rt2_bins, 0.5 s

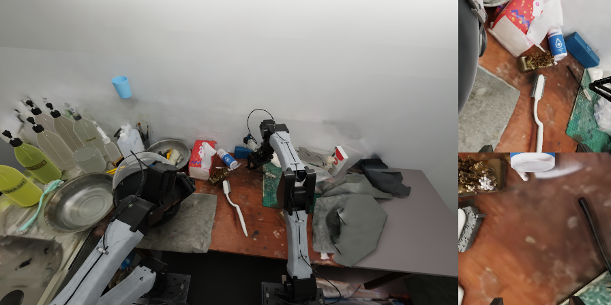R 478 -86 112, 6 31 -95, 67 -72 -19, 47. L 255 161 245, 74 -18 -65, 36 -71 60, 61. Camera -119 0 837, 68 3 -73, 8 -100 3

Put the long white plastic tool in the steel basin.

0 146 81 121 103 109 193 127 162 92 94 160 153 104 88
